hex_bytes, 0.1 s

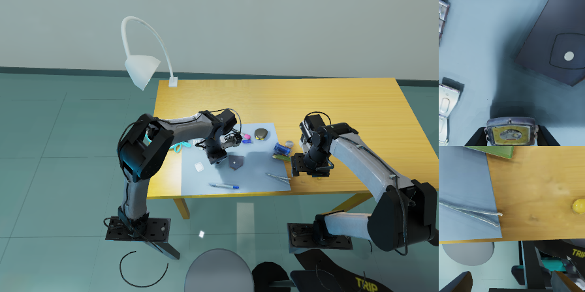R 298 769 338, -1 100 -1, 100 1 -3, 69. L -11 846 440, 7 100 3, 44 -1 -90, 46. Camera 873, 1 86 50, 100 -1 0

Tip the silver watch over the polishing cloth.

8008008008008008003D78008087F67FF80A7FF8E2
